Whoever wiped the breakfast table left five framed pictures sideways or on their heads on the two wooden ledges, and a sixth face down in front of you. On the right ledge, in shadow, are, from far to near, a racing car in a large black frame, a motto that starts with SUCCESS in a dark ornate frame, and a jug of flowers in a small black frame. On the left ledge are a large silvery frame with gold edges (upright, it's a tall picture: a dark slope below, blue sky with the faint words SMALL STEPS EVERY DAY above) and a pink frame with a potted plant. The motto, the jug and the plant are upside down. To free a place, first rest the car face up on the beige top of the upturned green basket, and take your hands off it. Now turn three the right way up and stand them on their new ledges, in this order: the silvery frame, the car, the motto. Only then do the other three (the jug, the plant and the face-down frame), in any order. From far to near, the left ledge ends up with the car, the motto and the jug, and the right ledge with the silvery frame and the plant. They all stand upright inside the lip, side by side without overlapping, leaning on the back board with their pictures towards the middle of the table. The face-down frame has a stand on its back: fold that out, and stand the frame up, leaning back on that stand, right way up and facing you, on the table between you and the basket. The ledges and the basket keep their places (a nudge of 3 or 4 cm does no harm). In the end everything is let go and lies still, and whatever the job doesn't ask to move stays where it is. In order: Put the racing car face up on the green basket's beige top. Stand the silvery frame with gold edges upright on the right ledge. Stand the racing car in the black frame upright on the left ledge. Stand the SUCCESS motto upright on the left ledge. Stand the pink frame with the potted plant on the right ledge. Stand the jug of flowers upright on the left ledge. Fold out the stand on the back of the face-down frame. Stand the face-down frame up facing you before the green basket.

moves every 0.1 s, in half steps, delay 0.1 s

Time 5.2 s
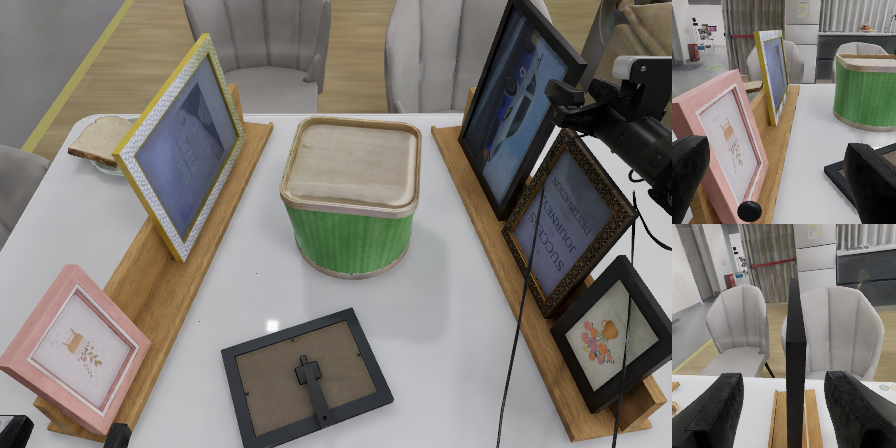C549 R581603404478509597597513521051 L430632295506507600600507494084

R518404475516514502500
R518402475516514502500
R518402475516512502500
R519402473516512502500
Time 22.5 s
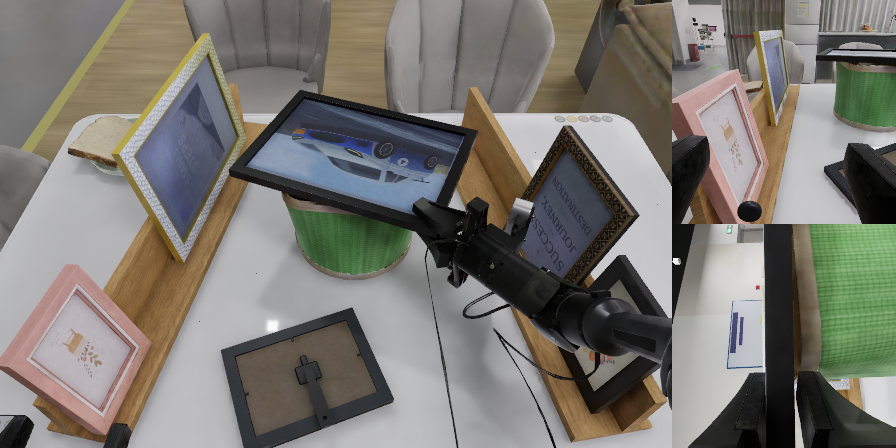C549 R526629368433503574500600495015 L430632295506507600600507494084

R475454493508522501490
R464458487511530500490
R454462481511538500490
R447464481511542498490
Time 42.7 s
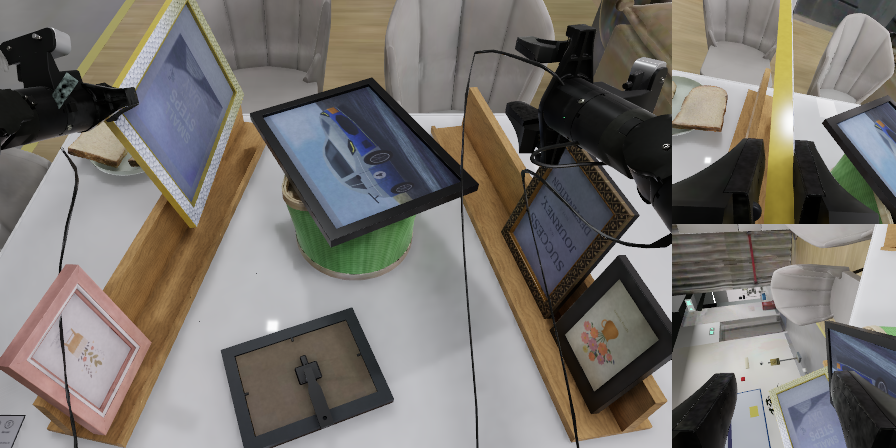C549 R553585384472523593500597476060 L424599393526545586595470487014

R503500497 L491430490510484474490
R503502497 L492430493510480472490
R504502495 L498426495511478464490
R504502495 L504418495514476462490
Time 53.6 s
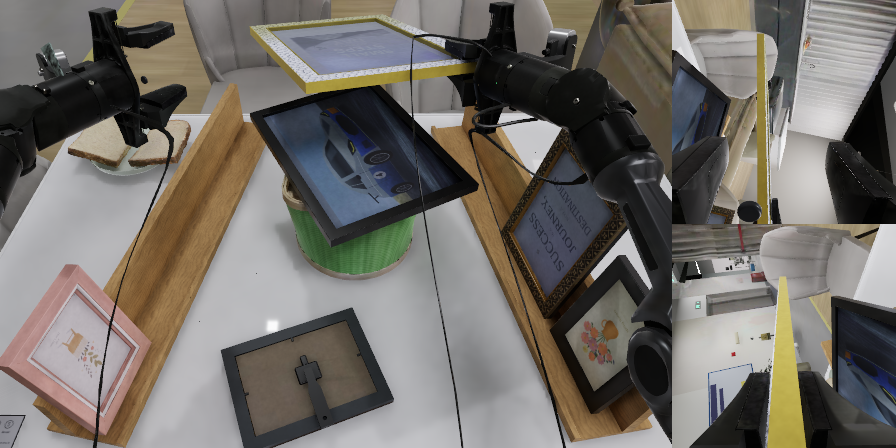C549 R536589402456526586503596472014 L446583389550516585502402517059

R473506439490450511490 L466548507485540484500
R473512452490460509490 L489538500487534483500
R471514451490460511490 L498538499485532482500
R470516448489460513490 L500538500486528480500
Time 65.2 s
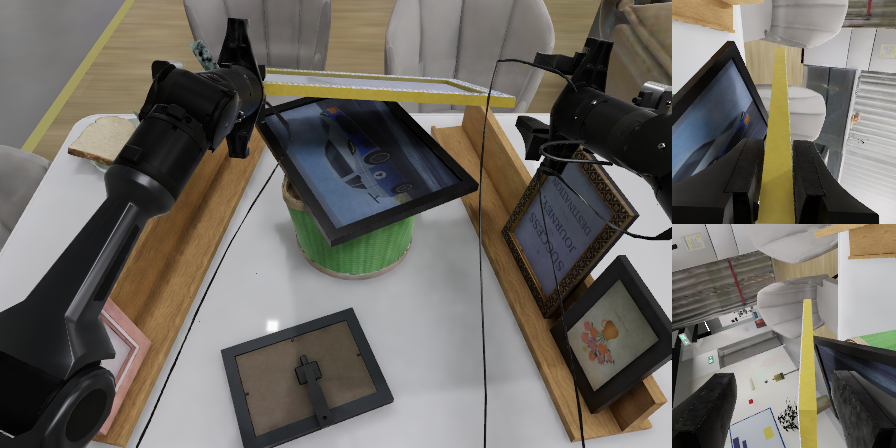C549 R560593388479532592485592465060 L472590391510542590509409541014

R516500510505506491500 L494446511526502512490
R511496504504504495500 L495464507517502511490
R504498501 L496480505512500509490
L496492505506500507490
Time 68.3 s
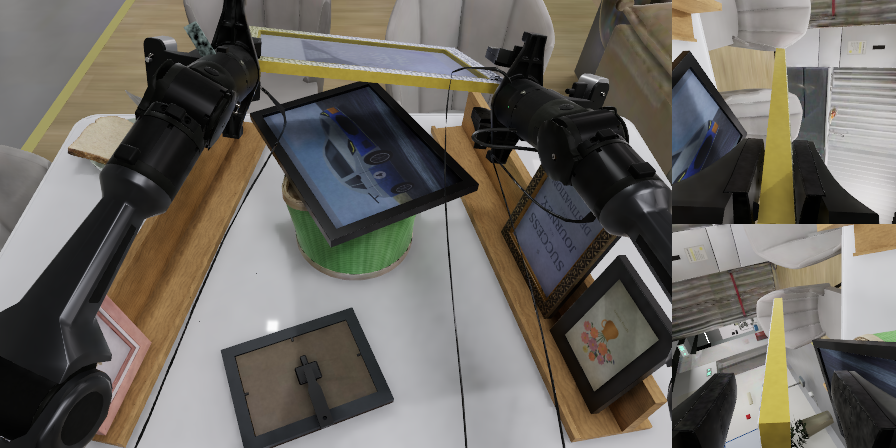C549 R547596396485533593485592465060 L472584392510532594514406530014

R496486505
R499482504
R502478501
R503476499
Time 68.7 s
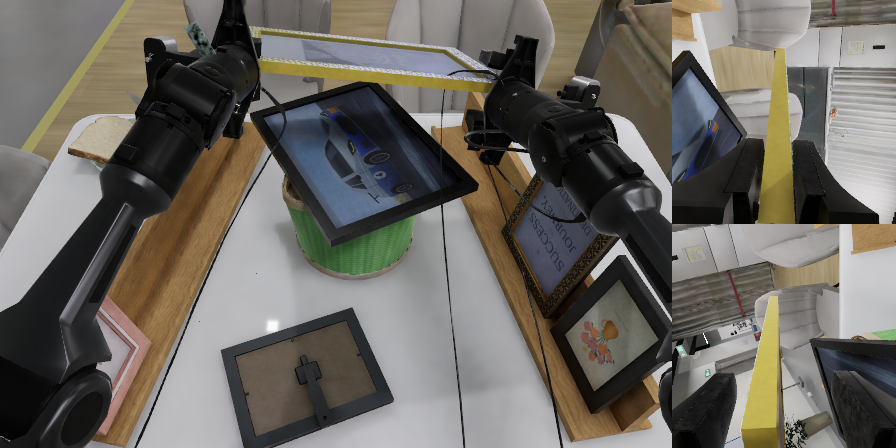C549 R546597397485533593485592464060 L472584392510532594514406530014

R503478499
R504478500
R503480499503500497460
R503484499503500499460
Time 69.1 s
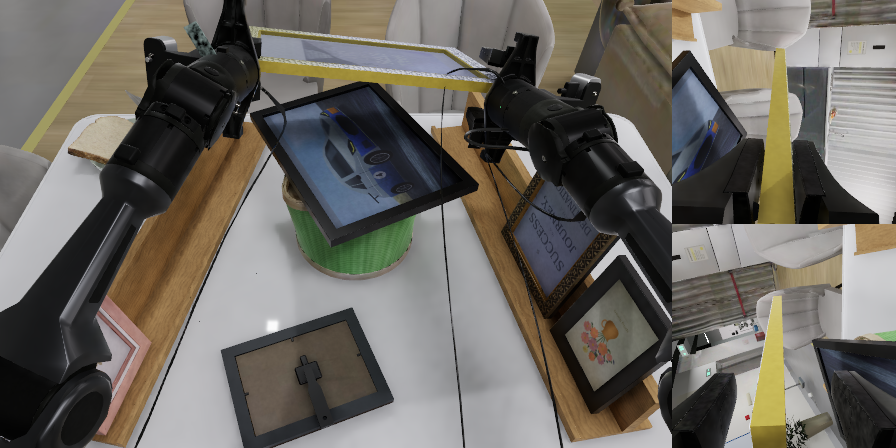C549 R546596397486532593485593466053 L472584392510532594514406530014

R503490499501500498460
R501496498500500500473
R501498498500500500487
R501498498499500502487
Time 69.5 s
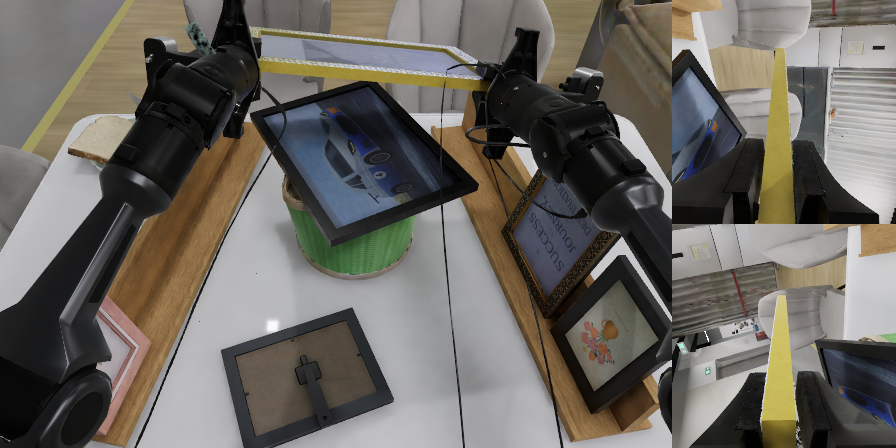C549 R546595397486532594487593466014 L472584392510532594513406530014

R501498498500502504488
hold
hold
hold
hold
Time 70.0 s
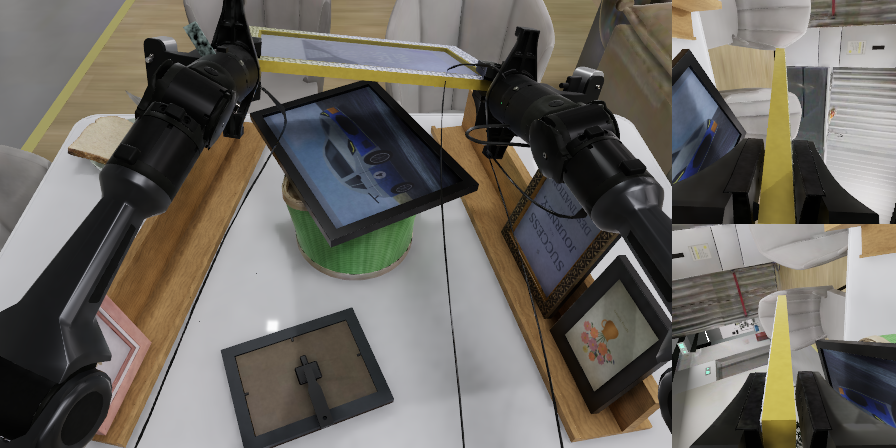C549 R546595397486532594488593467014 L472584392510531594513406530014

hold
L500500500499500502540
L500502500499500502540
R499496502 L498506499497498503538
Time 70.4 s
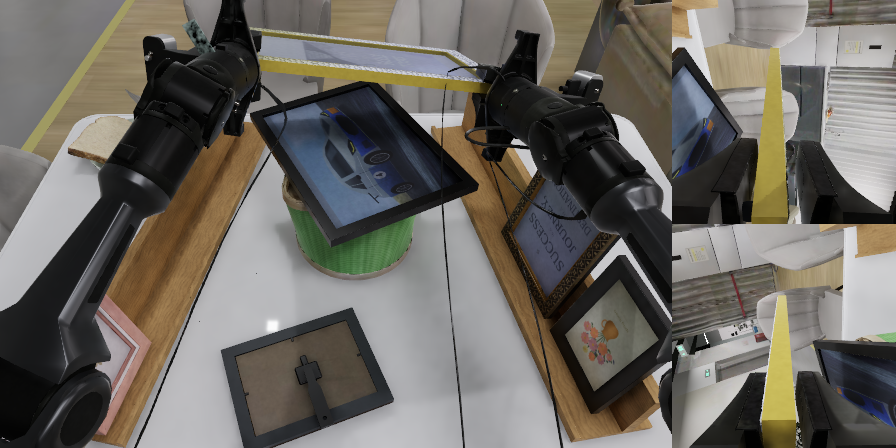C549 R546597397486534593485592464013 L472581392511529595511405528032

R499480504508498496490 L497526503492498505518
R499474504510496497490 L496534505489498507500
R499474504510496497490 L496536505489498507500
R499474504510498497490 L498532506491498507500
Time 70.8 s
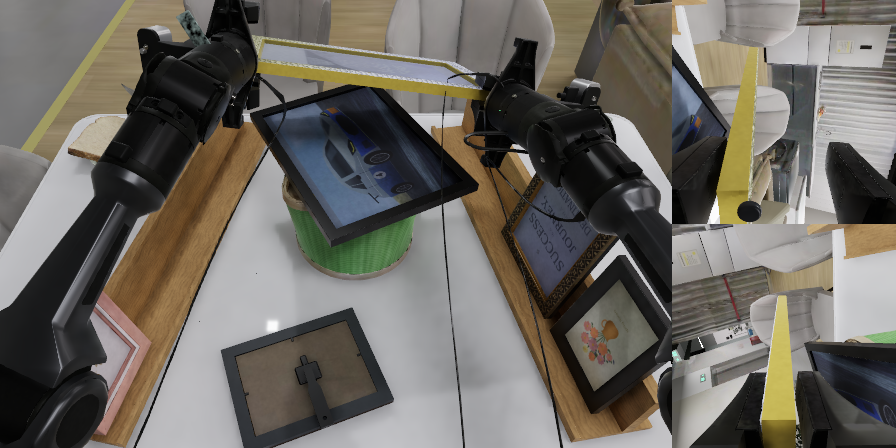C549 R546599397486536592486591462014 L472579391511528595510404527059

R499474502509498499490 L500526506493498506500
R498478499506500502490 L496528499494500504500
R498482499505500504490 L491528490494500504500
R496486499504500508490 L481516472494500504500
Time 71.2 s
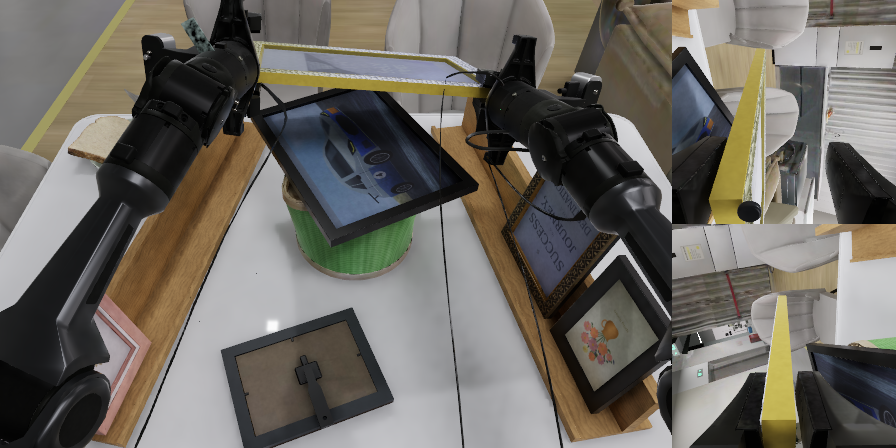C549 R547597397487534593490593464014 L472584391510533594513406531060

R496488499502500507490 L476494455
R498490499502502507490 L467474439
R499492497 L463466433
R510484502504502495490 L463466433
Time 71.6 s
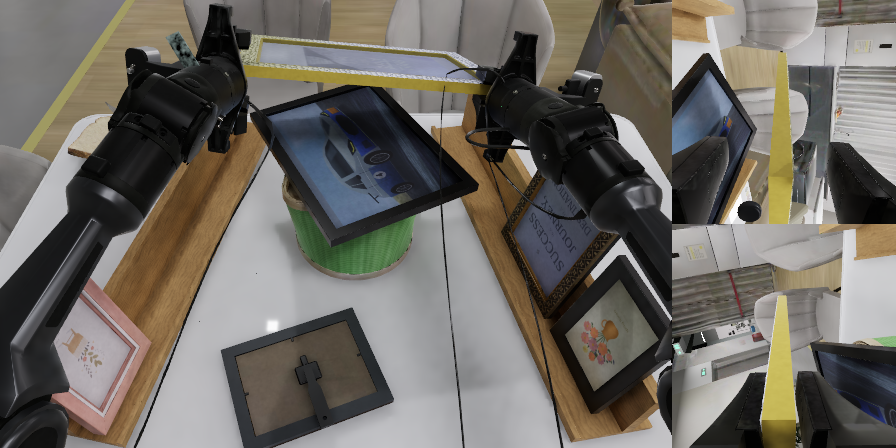C549 R546596398486533593488593465014 L469582383510534593514407533060

R522474504508500484490 L464472436
R540456508512502473490 L469486444503504497500
R557448513517504466490 L477502451504508495500
R570442513518506464490 L485518465505512493500
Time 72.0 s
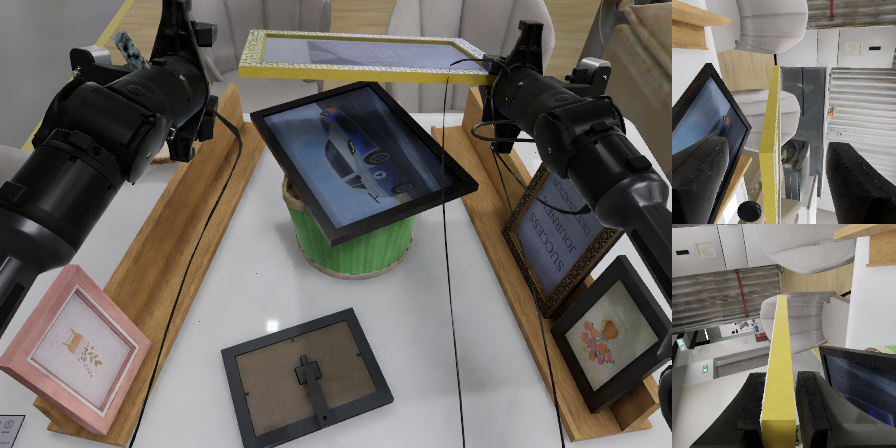C549 R549591398488529595495595470014 L462575372511531595513405529060

R574444514516508461490 L493530474505514493500
R559458513512506468490 L499532487503510492500
R555460512511508470490 L502536490505510493500
R559462513511508470490 L503542492505510491500
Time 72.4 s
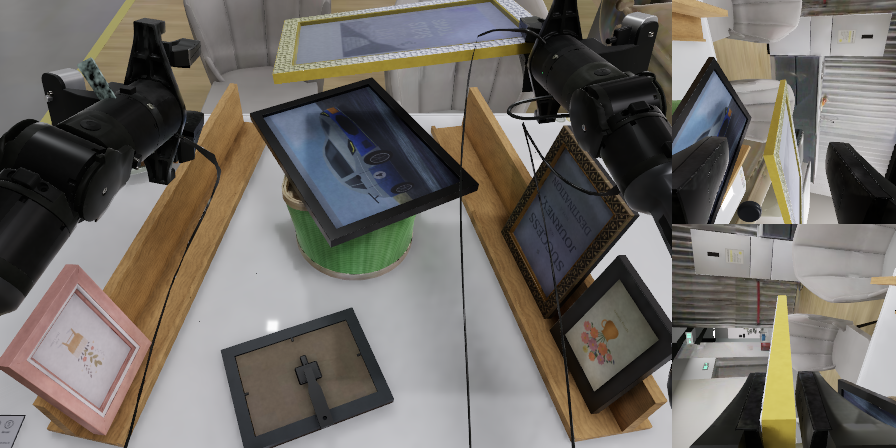C549 R559580401495520598512597481014 L460577365517527595513404525060

R555468514510508474490 L502540494505510491500
R562462512511508470490 L503546497506508489500
R566456512511508470490 L505550498509508488500
R558460511512508474490 L507548498509506488500
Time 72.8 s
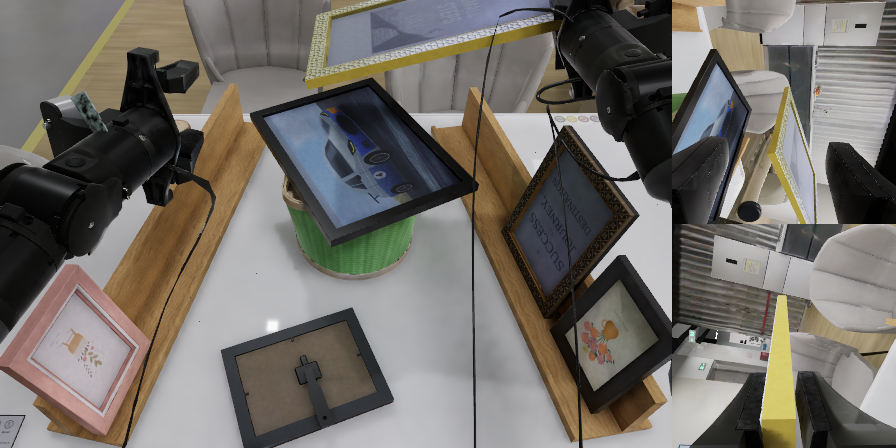C549 R567573403500512599527596488014 L459582362523523595512403520060

R560456509512508473490 L506554500509504486500
R563452508513510471490 L509558499509502486500
R554462509512508474490 L508552503509500488500
R559460507512508473490 L510560502509498488500
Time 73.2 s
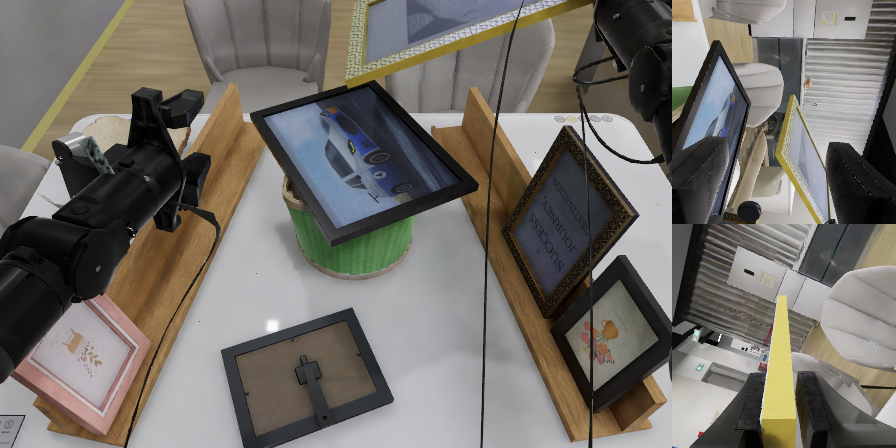C549 R577564405505503600541591496014 L460589360526516595509401514060

R563456508515508469490 L515566499511494487500
R548470507511506476490 L515554501509494488500
R548472507512508473490 L516560502509490488500
R548468507514508467490 L520572503508488490500
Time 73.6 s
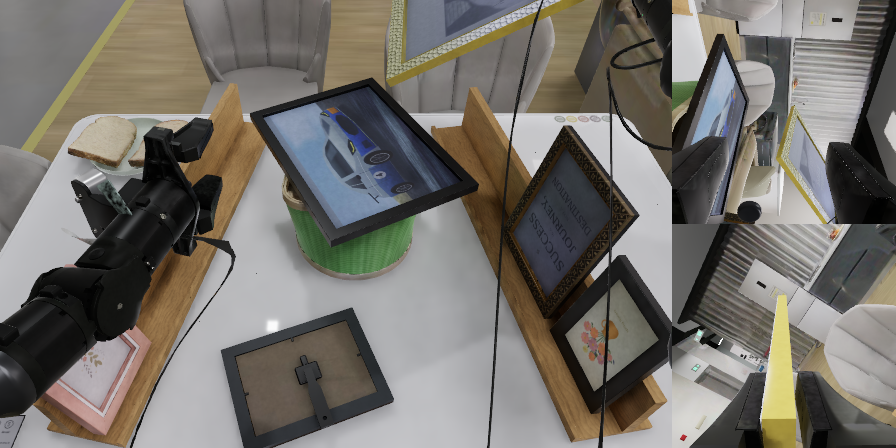C549 R586557406508494600554584501014 L462595358526509596504400508060

R545472510515508461490 L527590501508484490500
R545478510513508458490 L530598500505480491500
R533492510510506457490 L532596499505478493500
R519504511504504455490 L532594499504476495500
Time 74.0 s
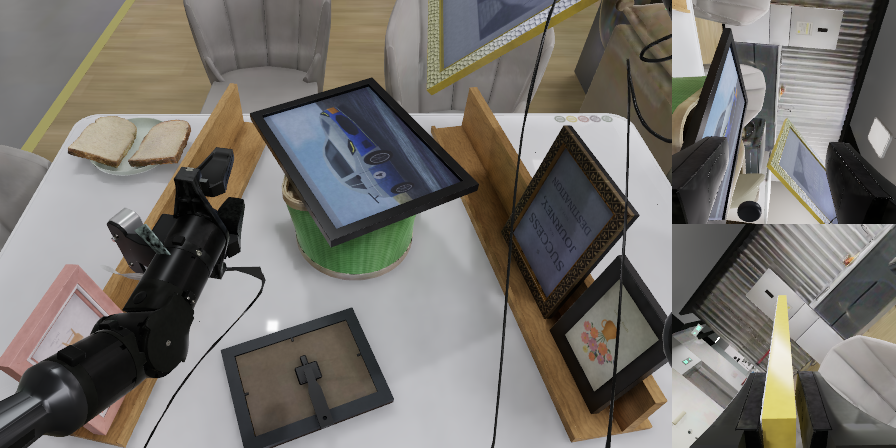C549 R592554409508485599571571505014 L468605357520501598499400501060

R499520515498500454490 L535592498503476499500
R484528515493498455490 L537590499502478501500
R468540518491494456490 L539586499501480503500
R456554520486492457490 L540580500500482504500
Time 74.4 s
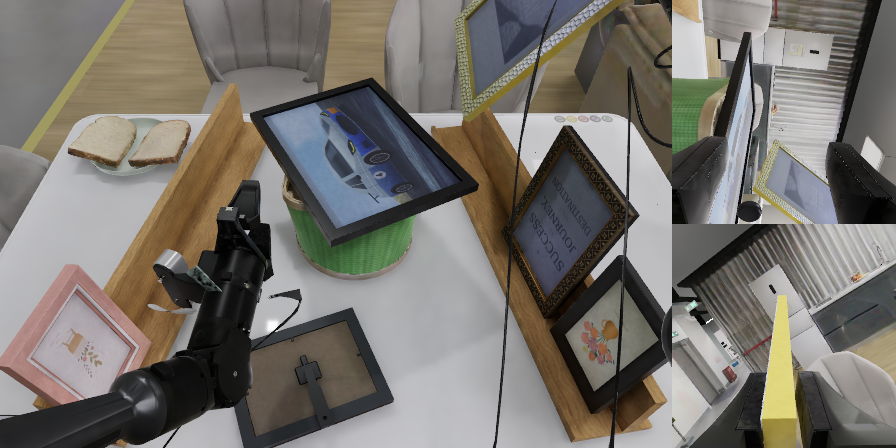C549 R592557411503484599586551505014 L474617356508498600497400498060

R446568525484488458490 L539568504500484506500
R438572524483486460490 L538560506498488506500
R450548514487488472490 L526544505498492506500
R455550511486486474490 L523534508498496506500
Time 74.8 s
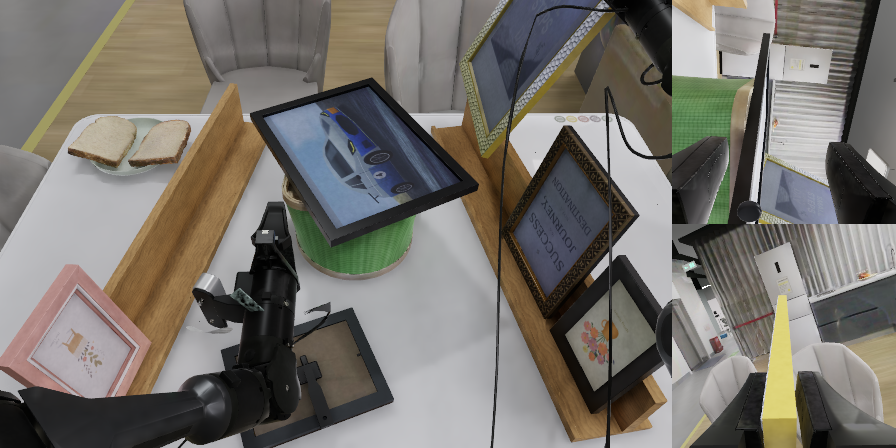C549 R586567415496490599595532507014 L480625357501498600498400498060

R460552511486486476490 L519528511498500506500
R462554510485486477490 L519526511498500506500
R465558508486486480490 L512524507498500506500
R468556507485486484490 L508522501498500506500
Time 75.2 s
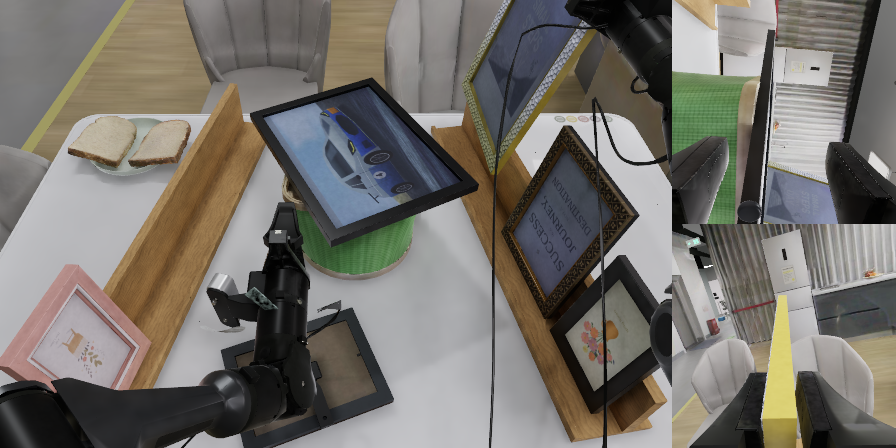C549 R582574417492495600597521509014 L483627359499498600499400498060

R469548503487486484490 L506522500498502506500
R472536500490486488490 L507520498498502506500
R474526497491486490490 L505520498498502506500
R476524495492488493490 L505520498498502506500
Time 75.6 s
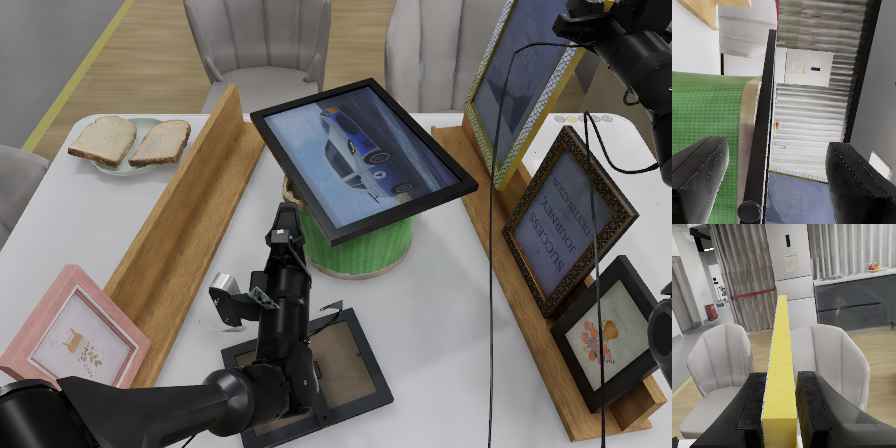C549 R582579418490499600598516510014 L483628359499498600499400498060

R481524495491488495490 L505516498
R483526494491488495490 L503510497
R486520493495488496490 L503506499
R488516491495490496490
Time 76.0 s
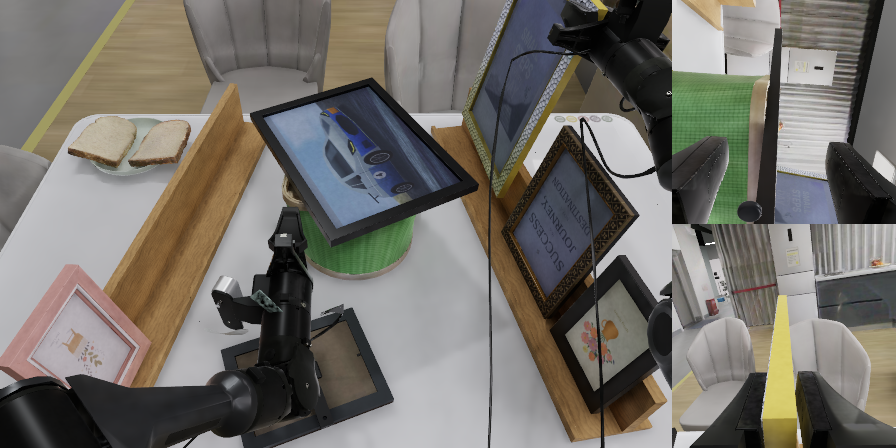C549 R581583419489501599598515511014 L484630359500499600501400499060

R489504490497490497490
R486496486497490497490
R484492486498488495490
R480492486498488495490
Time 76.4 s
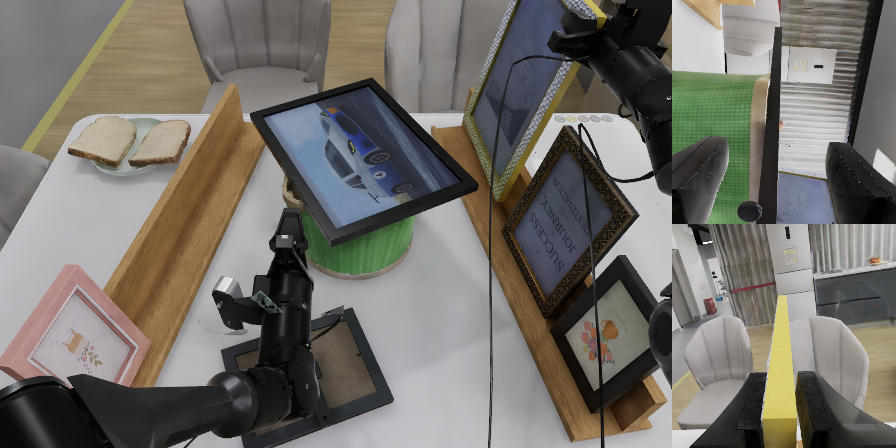C549 R582585419490501600598516510014 L484630359500499600501400499060

R480492486498488495490
R480494486498488495490
R481496487497488497490
R482500491497490497490
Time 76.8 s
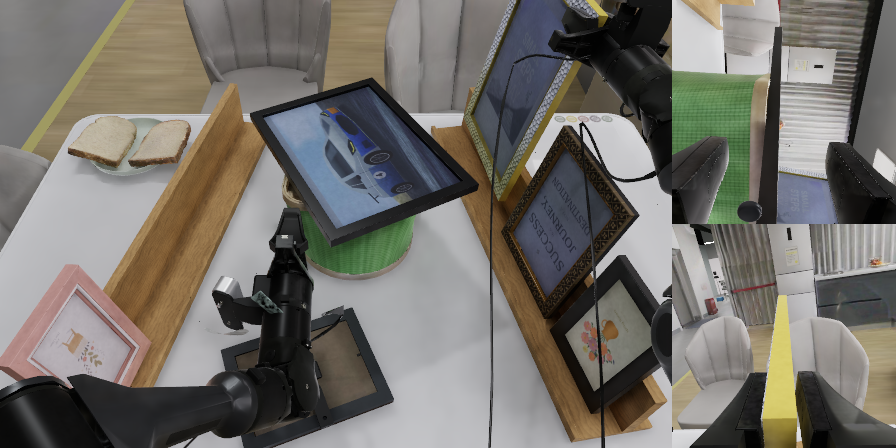C549 R582584418489501599598514511014 L484630359500499600501400499060

R482504496496492499490
R485508499496494500490
R491508501
R495506502
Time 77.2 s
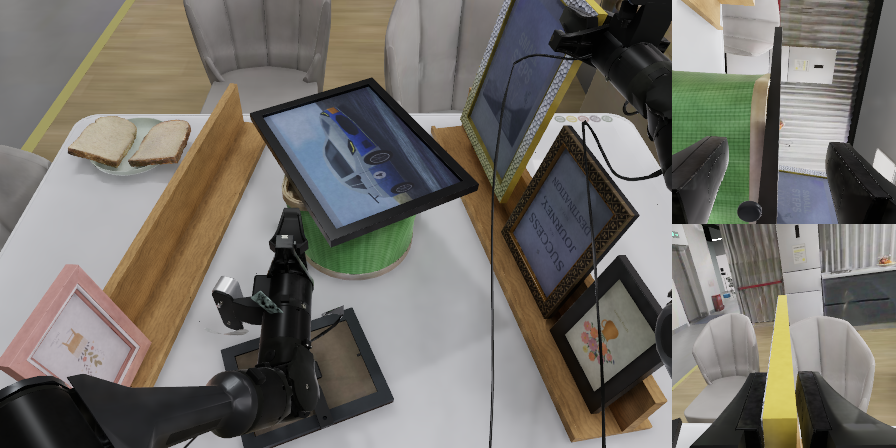C549 R580584418486502599598514514014 L484630359500499600501400499060

hold
hold
hold
hold
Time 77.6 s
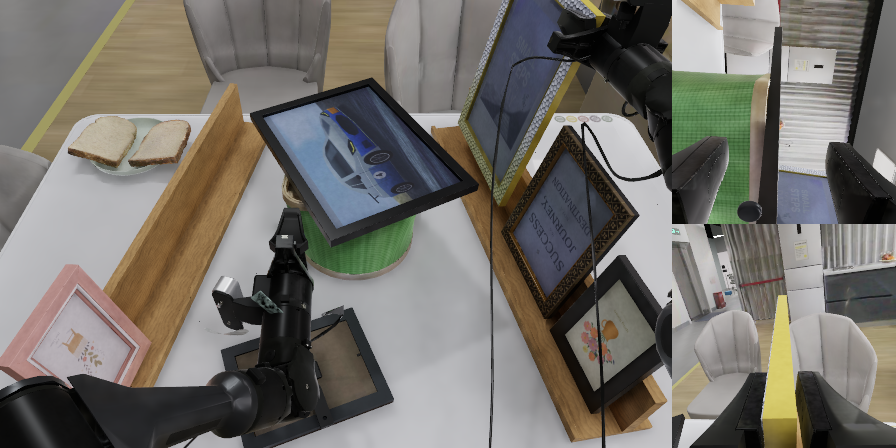C549 R580584417485503599598514515014 L484630359500499600501400499060

hold
hold
hold
hold
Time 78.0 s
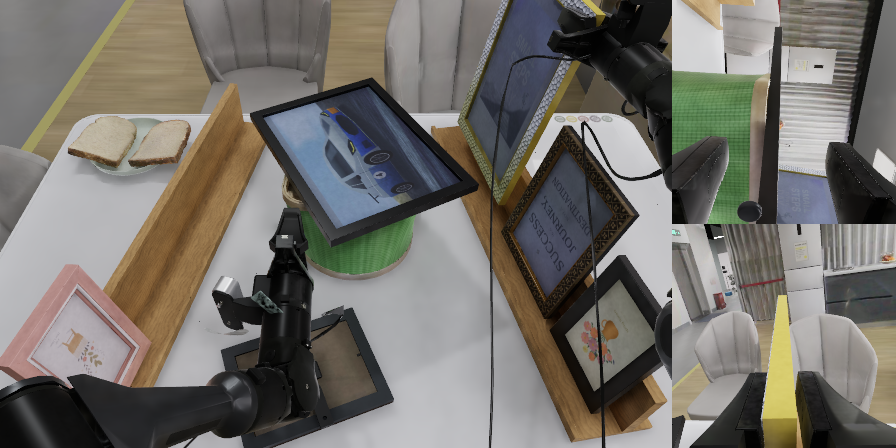C549 R580584418485503599598514515014 L484630359500499600501400499060

hold
hold
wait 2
R506512502
R509528505500498500490
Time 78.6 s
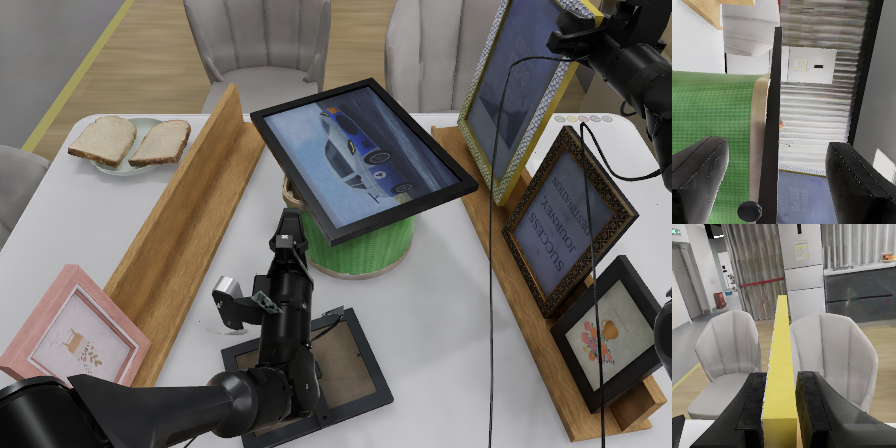C549 R580584418485503599598514515014 L484630359500499600501400499060

R512540507
R517544506496498500490
R518534504
R514532503
